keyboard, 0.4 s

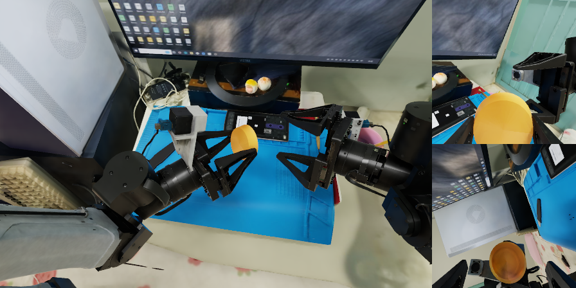R 105 365 242, -81 22 54, 4 94 -33, 86. L 25 366 231, 86 -4 52, 48 -31 -82, 62. Camera 542, -4 84 54, 100 4 0

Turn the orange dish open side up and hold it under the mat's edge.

R> a9 f4 s2 e1 j4 x1 L> x41
